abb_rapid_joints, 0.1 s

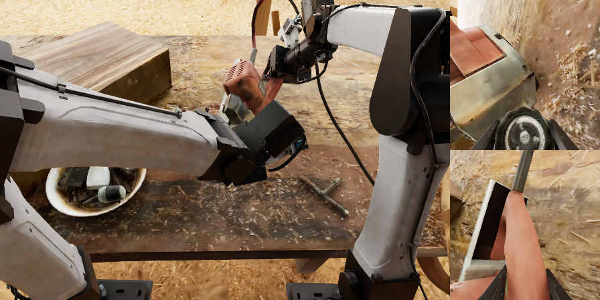R joints 5 117 97 -37 -20 7, 509 -127 132, 47 38 -80, 16 -92 -35, 42. L joints -58 93 55 -18 -32 29, 280 -50 101, 70 -12 -70, -70 -26 -66, 52. Camera -77 1 542, 63 -1 -77, 1 -100 2
T_ROB_R: MoveAbsJ [5.1,117.2,96.6,-37.3,-19.9,6.8], vmax, fine, tool0;
T_ROB_R: g_MoveTo 42.4;
T_ROB_L: MoveAbsJ [-58.1,93.3,54.6,-17.6,-32.4,28.9], vmax, fine, tool0;
T_ROB_L: g_MoveTo 51.6;

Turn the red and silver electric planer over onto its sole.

T_ROB_R: MoveAbsJ [9.7,116.6,102.1,-40.3,0.1,-1.9], vmax, fine, tool0;
T_ROB_R: g_MoveTo 0.0;
T_ROB_L: MoveAbsJ [-57.5,92.0,49.0,-1.2,-25.6,21.4], vmax, fine, tool0;
T_ROB_L: g_MoveTo 11.7;
